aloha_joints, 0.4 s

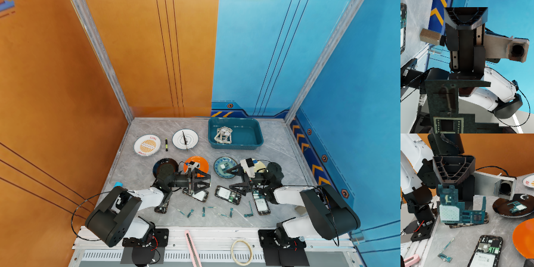R joints 17 83 17 65 -73 16, 206 -73 174, 0 100 -1, 96 -1 -29, 88. L joints -29 80 19 61 61 -107, 189 29 184, 0 -100 -1, 28 -1 96, 53. Camera -125 64 874, 65 0 -76, 1 -100 0
[-0.512, 1.403, 0.326, 1.066, 1.064, -1.860, 0.57, 0.290, 1.450, 0.293, 1.134, -1.275, 0.274, 0.96]

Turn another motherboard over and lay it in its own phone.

[-0.512, 1.403, 0.327, 1.064, 1.064, -1.860, 0.50, 0.487, 1.505, 0.351, 1.141, -1.075, 0.281, 0.95]
